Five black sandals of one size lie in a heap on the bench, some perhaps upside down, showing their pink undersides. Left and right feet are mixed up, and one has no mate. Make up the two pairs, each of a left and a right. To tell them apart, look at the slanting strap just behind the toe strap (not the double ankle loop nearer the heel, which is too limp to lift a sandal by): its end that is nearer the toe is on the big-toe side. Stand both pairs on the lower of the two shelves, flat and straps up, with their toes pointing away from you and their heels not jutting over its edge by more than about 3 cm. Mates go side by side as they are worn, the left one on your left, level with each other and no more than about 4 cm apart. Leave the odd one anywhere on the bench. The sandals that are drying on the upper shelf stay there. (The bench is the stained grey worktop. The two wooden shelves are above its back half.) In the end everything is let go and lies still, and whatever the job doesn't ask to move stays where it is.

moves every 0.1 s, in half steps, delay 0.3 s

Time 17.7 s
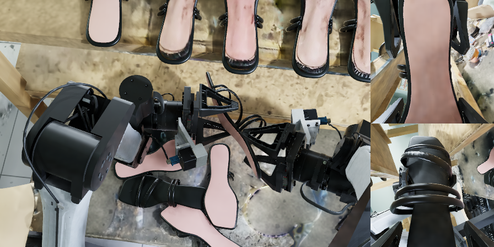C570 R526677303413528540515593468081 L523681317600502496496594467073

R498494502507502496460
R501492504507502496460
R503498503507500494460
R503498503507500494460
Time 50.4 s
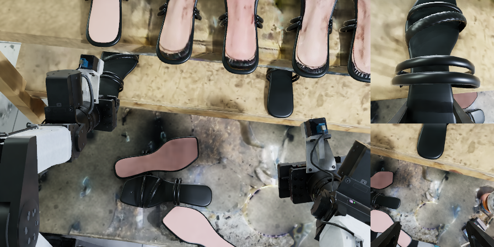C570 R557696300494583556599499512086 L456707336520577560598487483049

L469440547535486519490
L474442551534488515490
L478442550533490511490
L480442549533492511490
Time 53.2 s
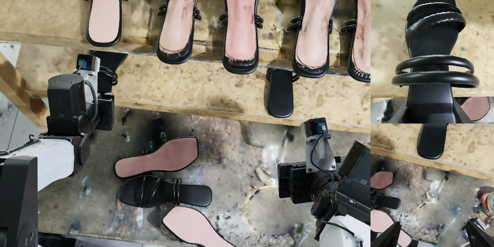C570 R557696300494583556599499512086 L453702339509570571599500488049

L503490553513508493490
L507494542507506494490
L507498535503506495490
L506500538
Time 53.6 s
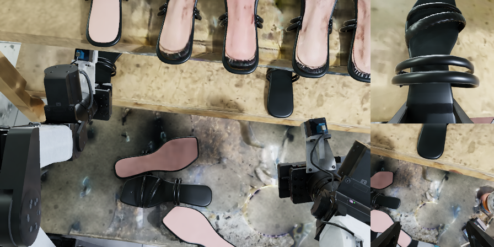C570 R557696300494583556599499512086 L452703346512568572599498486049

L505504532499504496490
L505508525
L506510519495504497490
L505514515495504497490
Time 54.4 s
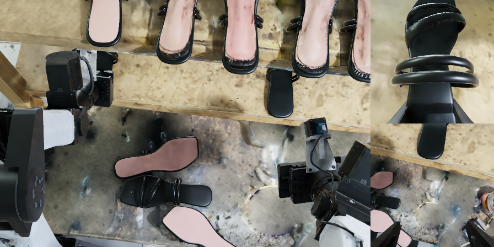C570 R557696300494583556599499512086 L452704353513567573599497484049

L504500509
L504500509
L504500507
L503502505
L504504501
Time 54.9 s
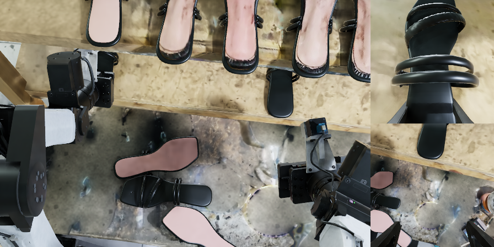C570 R557696300494583556599499512086 L452706354514568572599497484049

L502506500
hold
hold
hold
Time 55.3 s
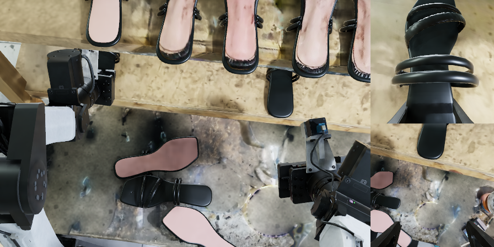C570 R557696300494583556599499512086 L453705355515567572598496483049

hold
L498500500500498500532
L498500500500498500532
L498500498500498500527
L499504494
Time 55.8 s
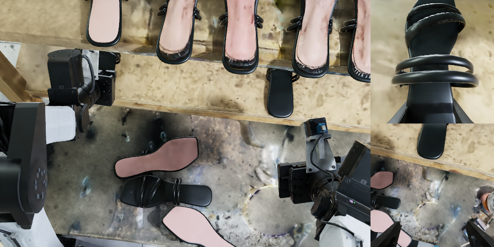C570 R557696300494583556599499512086 L453706355516568572598496482051

L498508492
L498506492
L498508492
R483524489496490499500 L495498466
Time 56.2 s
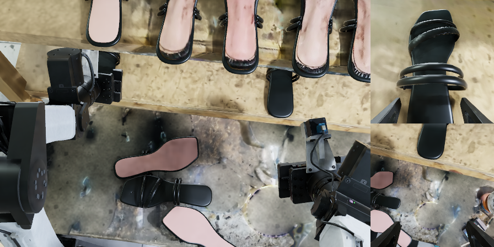C570 R557696300494583556599499512086 L453705356516567573598496482080

R467548480494482499500 L491490440
R453568469489474498500 L489478420
R445578461487472499500 L488474417
R447572462489470498500 L488478417
R450568466493470495500 L492486412
R464550475495478497500 L495490436
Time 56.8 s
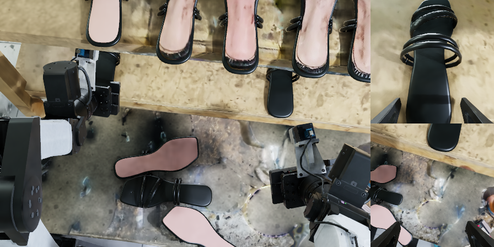C570 R552702297489585552598500520086 L452704346515568572599496484080

R462550473495476497500 L493484446499508504500
R461554471495474497500 L487480450493512506500
R451566461491470498500 L482482434487514507500
R445570452489468498500 L479490421479516507500
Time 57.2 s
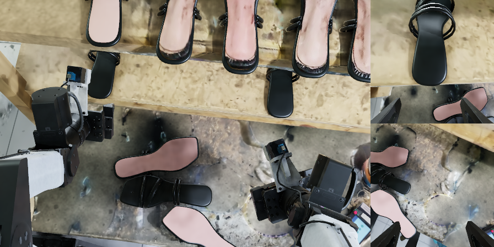C570 R545712292482587545594502533086 L450702333514568571599495485080

R446564456491468496500 L481502410471518508500
R451556459493470495500 L484510405469518507500
R454554459493470495500 L485512401467520507500
R458556456493470495500 L485508399466520505500
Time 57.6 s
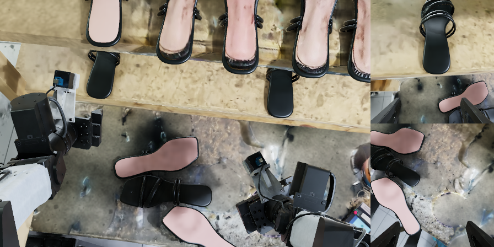C570 R537722287476590536588505547086 L445696327513569571598499482080

R462552455493472495500 L490506404468520505500
R463552451491472496500 L502506430476518501500
R463548453493472495500 L512504459484516499500
R468544454493474495500 L516504478489512496500
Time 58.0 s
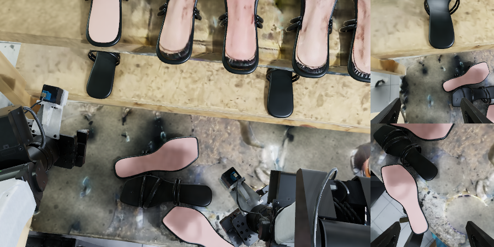C570 R528731280470592526578509561086 L439695315512578562598502478080

R480530465495482495500 L512498487493508497500
R490526480499486496500 L509494494497506497500
R493528485499488494500 L509494496497504497500
R493532477493488495500 L508494498
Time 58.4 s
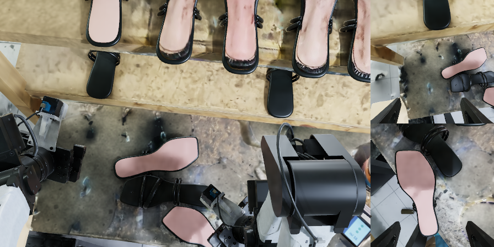C570 R521739273466593515568513573086 L439697309514582555596501474080

R493528477493488495500 L504496499
R497522476495490495500 L504496499
R498520472493490495500
R500520471492492493500
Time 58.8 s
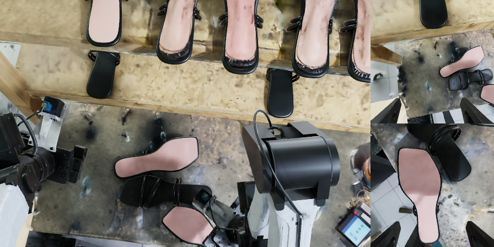C570 R518743273465593513563512577086 L439696309516583553596499472080

R500518473492492493500
R502518473492492493500
R504516472491494494500
R509512474492498493500
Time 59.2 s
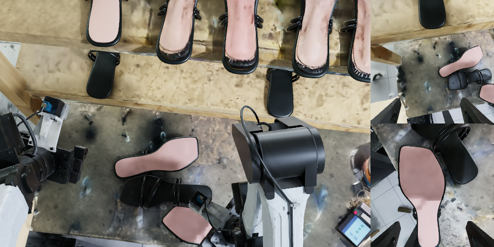C570 R516746273465593511559512580086 L440696308516583553596499472080

R511508473492498493500
R510504471492498493500
R512504469491498494500
R512504471491498494500
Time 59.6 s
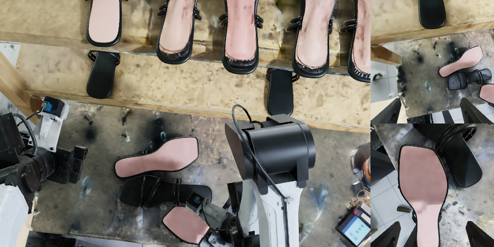C570 R515748273465593511557512581086 L440696308516583553596499472080

R512504471491498494500
R510504471491500494500
R509502474493500495500
R508502478493500497500
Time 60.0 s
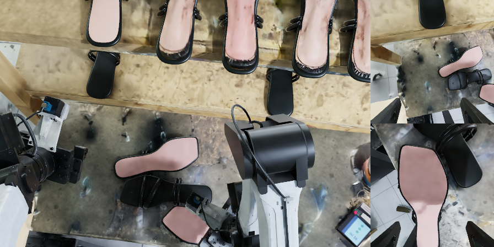C570 R515748273465593511557512581086 L440696308516583553596499472080

R503502487
R501502496
hold
hold
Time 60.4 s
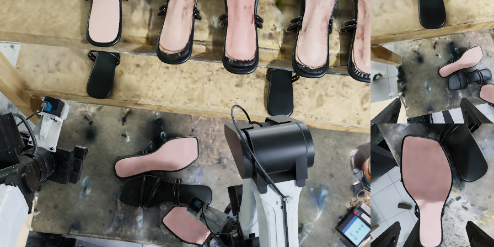C570 R516748270467594508557513581086 L440696308516583553596499472080

hold
hold
R490524510503502503500
R481550518501502506500
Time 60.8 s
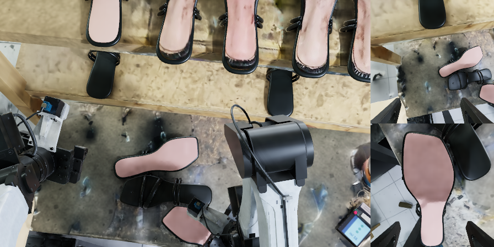C570 R517749269467594507557514581086 L440696308516583553596499472080

R479562517501502506500
R476554521504502507500
R476538521506504507500
R477532519506504507500
R479522517506504507500
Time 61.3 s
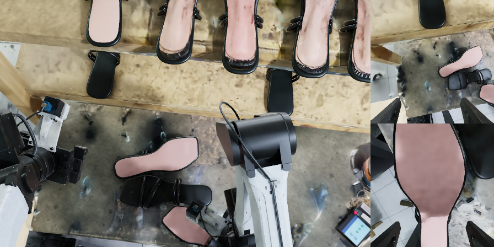C570 R516757267468595503556517581086 L440696308516583553596499472080

R483518514505502505500
R485510515503502505500
R487508515503502505500
R488504513503504505500
